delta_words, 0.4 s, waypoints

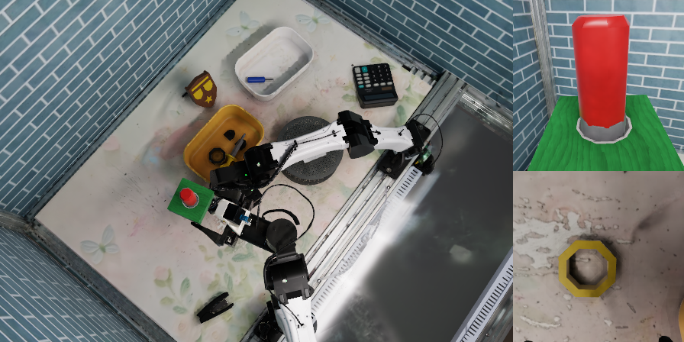R -57 1335 290, -26 95 -19, -60 0 80, 69. L -105 981 197, -91 0 41, 41 -2 91, 72. Camera 1417, 0 96 27, 100 0 0

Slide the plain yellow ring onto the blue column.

R left 4 up 4 near 6 tipnear 1 tipleft 1 open 1 L right 0 close 41
